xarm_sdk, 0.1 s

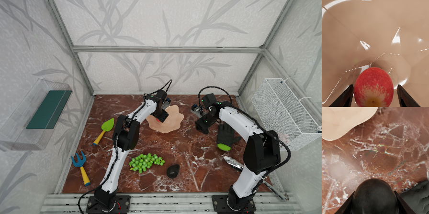R 373 -184 121, 22 15 -96, 61 -79 2, 57. L 491 53 49, 28 -16 -95, -63 -78 -6, 68. Camera -124 65 893, 64 -2 -77, -1 -100 1
right.set_servo_cartesian([373.5, -183.9, 121.1, 179.1, -15.5, 37.7])
right.set_gripper_position(514)
left.set_servo_cartesian([491.2, 52.9, 49.2, -176.6, -18.3, -40.0])
left.set_gripper_position(616)

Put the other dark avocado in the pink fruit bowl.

right.set_servo_cartesian([389.8, -169.6, 114.1, 179.6, -15.6, 38.8])
right.set_gripper_position(145)
left.set_servo_cartesian([474.1, 60.9, 97.7, -176.5, -20.3, -41.0])
left.set_gripper_position(623)
